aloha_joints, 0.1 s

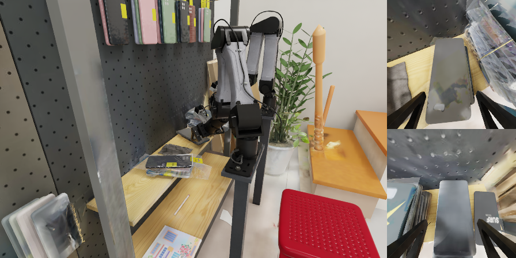R joints -3 90 6 43 3 3, 282 -268 100, 74 -9 -67, -13 -99 -1, 91. L joints -54 124 29 49 -19 -21, 261 -12 37, 64 -34 -69, -46 -89 1, 92. Camera -101 809 448, 40 -83 -39, -90 -43 -1
[-0.945, 2.163, 0.507, 0.850, -0.333, -0.360, 1.00, -0.048, 1.575, 0.100, 0.755, 0.059, 0.048, 0.99]

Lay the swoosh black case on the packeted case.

[-0.938, 2.193, 0.503, 0.853, -0.331, -0.364, 1.00, -0.048, 1.574, 0.100, 0.754, 0.059, 0.048, 1.00]
